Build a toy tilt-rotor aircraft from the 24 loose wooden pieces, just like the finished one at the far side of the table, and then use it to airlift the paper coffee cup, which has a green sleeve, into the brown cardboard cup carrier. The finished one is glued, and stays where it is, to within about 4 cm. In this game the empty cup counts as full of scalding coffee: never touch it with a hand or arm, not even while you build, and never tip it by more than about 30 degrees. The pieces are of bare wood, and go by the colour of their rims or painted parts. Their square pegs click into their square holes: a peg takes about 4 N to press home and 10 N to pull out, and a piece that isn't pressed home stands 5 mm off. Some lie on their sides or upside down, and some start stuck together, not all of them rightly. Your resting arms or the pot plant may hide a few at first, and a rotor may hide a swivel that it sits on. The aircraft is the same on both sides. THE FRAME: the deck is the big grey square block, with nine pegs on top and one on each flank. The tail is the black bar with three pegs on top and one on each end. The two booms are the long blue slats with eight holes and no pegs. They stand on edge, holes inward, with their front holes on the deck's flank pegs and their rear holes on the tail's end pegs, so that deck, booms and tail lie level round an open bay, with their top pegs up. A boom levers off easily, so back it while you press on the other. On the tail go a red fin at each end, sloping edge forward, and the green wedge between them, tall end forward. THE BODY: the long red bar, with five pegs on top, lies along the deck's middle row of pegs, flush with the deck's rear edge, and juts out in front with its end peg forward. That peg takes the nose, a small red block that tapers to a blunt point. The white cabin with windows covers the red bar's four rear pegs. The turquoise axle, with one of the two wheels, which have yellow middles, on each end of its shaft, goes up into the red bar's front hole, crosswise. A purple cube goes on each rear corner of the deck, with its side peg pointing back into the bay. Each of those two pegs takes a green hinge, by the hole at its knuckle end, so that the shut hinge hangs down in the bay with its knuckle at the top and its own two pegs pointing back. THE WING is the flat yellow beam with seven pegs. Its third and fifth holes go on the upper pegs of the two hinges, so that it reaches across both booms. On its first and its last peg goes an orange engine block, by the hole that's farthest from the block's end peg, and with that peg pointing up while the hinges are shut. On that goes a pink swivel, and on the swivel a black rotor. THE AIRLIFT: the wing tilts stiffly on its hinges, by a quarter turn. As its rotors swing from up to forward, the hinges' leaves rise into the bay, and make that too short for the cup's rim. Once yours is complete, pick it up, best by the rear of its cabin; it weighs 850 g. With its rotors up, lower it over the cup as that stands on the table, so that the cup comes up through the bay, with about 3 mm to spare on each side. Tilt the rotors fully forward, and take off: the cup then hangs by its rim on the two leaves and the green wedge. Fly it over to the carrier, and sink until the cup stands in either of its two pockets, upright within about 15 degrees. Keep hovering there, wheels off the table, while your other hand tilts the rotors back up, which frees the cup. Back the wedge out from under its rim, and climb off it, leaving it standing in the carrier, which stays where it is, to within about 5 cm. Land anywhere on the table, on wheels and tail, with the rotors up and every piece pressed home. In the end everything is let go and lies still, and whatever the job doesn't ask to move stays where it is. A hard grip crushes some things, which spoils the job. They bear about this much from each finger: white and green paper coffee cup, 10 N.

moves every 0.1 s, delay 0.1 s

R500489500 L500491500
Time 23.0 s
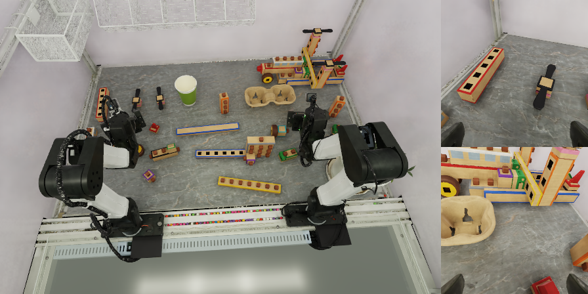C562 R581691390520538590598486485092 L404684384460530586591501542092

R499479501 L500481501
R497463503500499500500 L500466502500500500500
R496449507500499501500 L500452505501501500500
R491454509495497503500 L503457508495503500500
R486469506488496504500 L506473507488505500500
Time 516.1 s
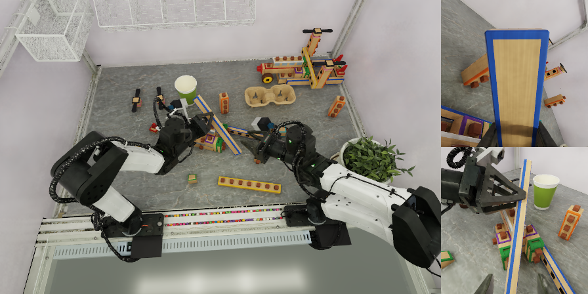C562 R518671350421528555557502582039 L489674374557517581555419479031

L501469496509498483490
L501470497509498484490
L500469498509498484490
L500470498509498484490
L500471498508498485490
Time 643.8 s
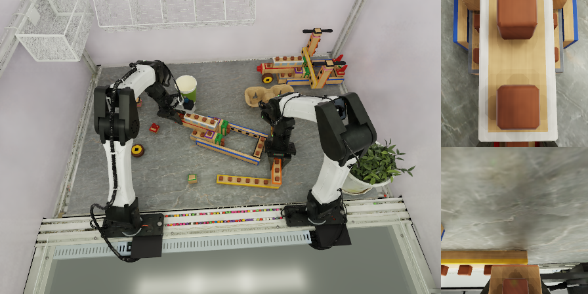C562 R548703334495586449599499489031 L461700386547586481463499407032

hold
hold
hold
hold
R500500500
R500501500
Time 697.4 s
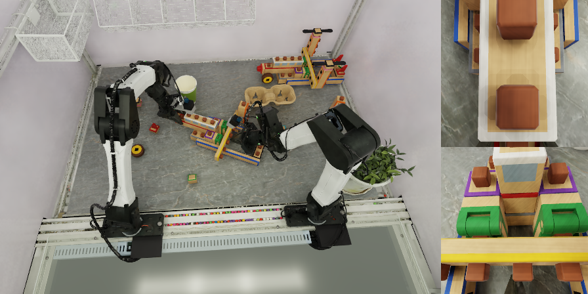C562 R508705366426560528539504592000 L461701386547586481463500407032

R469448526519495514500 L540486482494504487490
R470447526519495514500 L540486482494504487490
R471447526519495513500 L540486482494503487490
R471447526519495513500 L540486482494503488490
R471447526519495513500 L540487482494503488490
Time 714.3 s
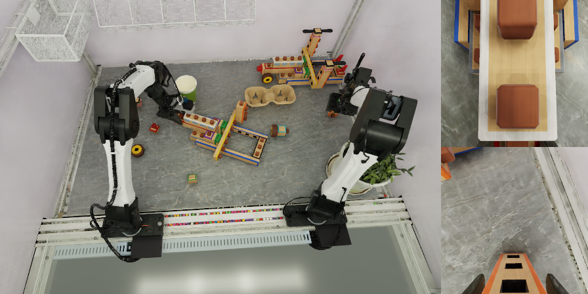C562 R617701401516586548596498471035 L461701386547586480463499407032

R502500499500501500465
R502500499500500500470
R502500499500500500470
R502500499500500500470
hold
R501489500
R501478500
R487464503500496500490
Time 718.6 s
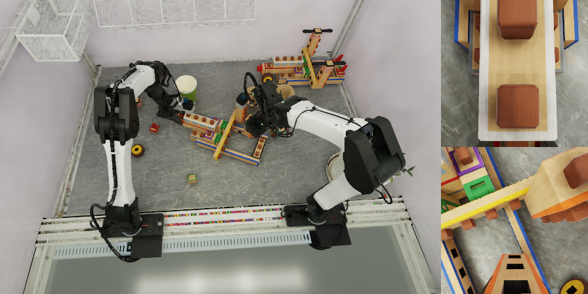C562 R523689368467588533569499573031 L461701386547586480463499407032

R472491462501482502490
R477490470501485503490
R480492469501486503490
R481494466501485502490
R477494461502483502490
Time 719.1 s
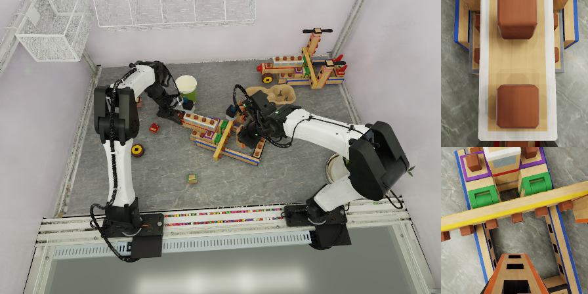C562 R516690357462589527556499583031 L461701386547586480463499407032

R481492470502486503490
R484494478502488503490
R486497483502490503490
R485499483502490504490
R486500484502491504490
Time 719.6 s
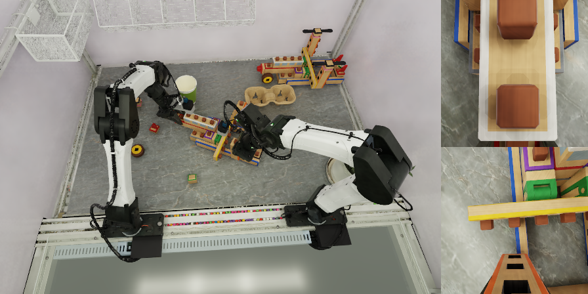C562 R511692346459589521543499590031 L461701386547586480463499407032

R487498487502492504490
R489494492502494504490
R489494497502496504490
R489495500501497504490
R488498500501497503490
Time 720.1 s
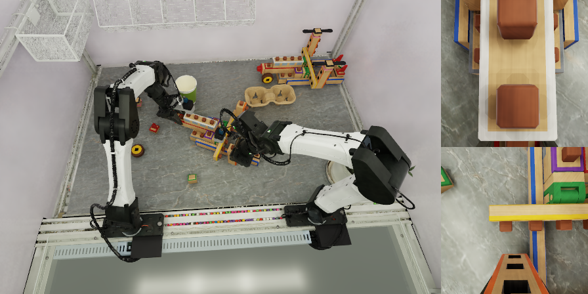C562 R508693344457588520539498592031 L461701386547586480463499407032

R488500500500497502490
R487500500500497502490
R489497501501498503490
R490493502501498504490
R491491502502498504490
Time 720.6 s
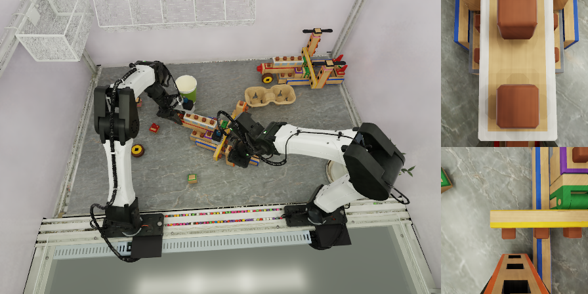C562 R507696344458588519538498592031 L461701386547586480463499407032

R492492501501498503490
R493492500501498503490
R493492500501498503490
R493493500501498503490
R494493500
R495493501
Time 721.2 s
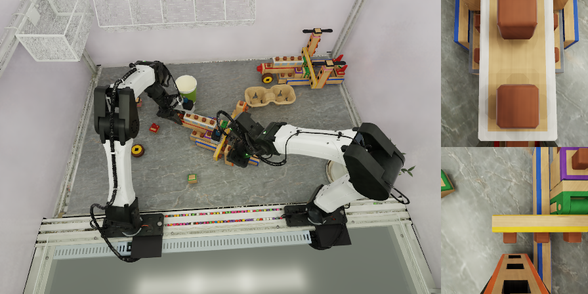C562 R506695344456588519537499593031 L461701386547586480463499407032

R496494501
R497495501
R499496501
R500497501
R500498501
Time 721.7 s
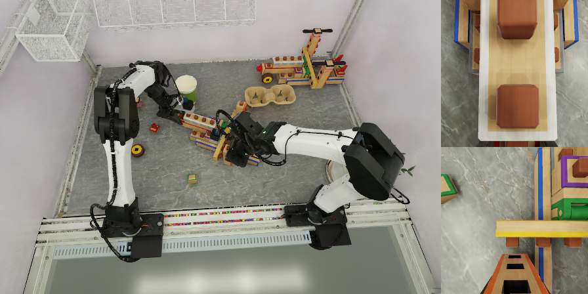C562 R505694344455587519537499593031 L461701386547586480463499407032

R500498501
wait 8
R499498500
R496495499499501501490
R495496500
R495498499
R497502498
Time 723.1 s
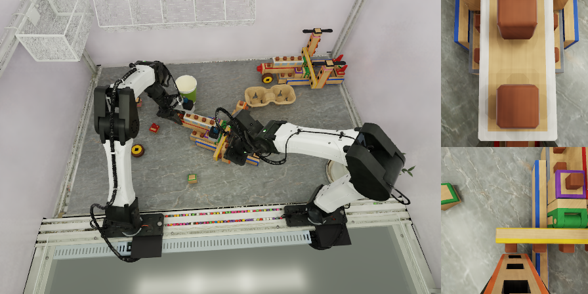C562 R503691345453586521536498593031 L461701386547586480463499407032

R498504497
R500506497497501499490
R500507497498501499490
R500507497498501499490
R500507497498501499490
R500507497497501499490
R500507497
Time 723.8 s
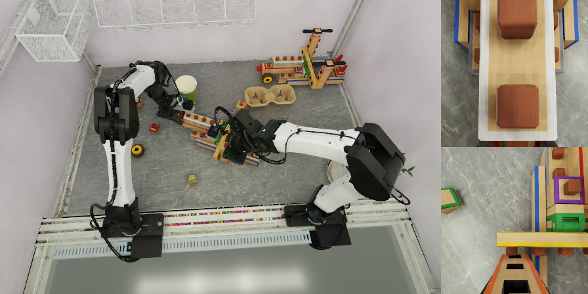C562 R502691345452585521537498593031 L461701386547586480463499407032

R500507498
R500506498
R500504499
R500502499
hold
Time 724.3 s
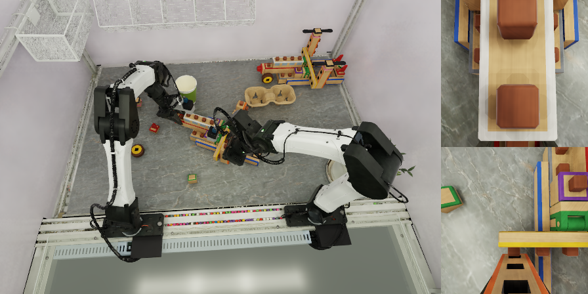C562 R502692344453586519537500593031 L461701386547586480463499407032

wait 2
R501502499500501499490
R501502499
hold
R502501501
R502501501
R502501501
R502501501
R502501501
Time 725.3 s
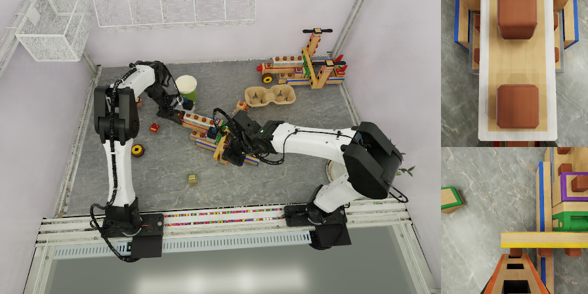C562 R502692344453586519538500593031 L461701386547586480463499407032

hold
hold
hold
R501501501
R502501501
R502501501
R502501501
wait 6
R500500500
R499500501
R498500500
R497501499
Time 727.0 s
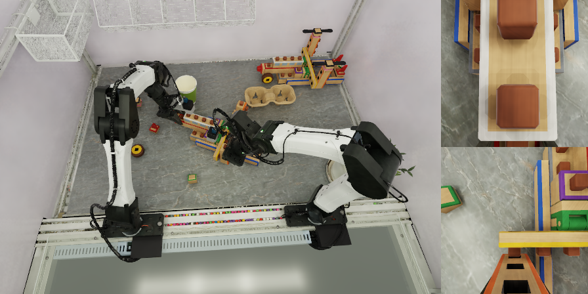C562 R502693344454587519538499592031 L461701386547586480463499407032

R497500500501500501490
R497499501
R497499502
R497498502
R497498502501500502490
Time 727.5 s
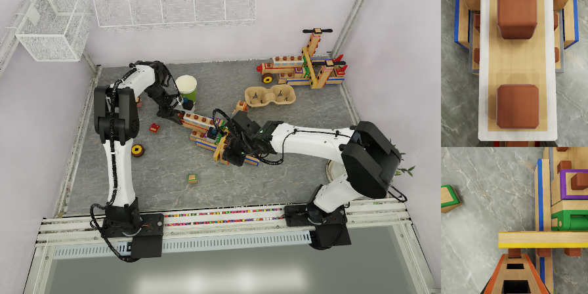C562 R502693344454587520538499592031 L461701386547586480463499407032

R496499503
R496499502
R496499501
R497499502
R497499502
R497499502
R496499501
R497499502
R497498502
R498498502
R498498501
